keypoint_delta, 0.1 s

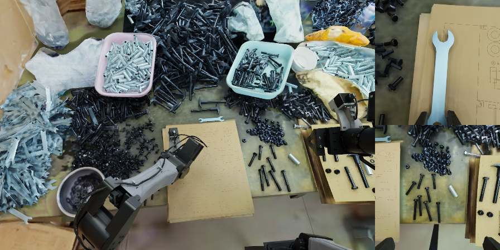R 380 562 260, -5 90 44, 100 2 7, 92. L -64 832 324, -20 80 56, 98 12 18, 22. Camera 870, -1 88 48, 100 1 0

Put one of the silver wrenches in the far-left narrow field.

R500500500 L511482508494486512536495520
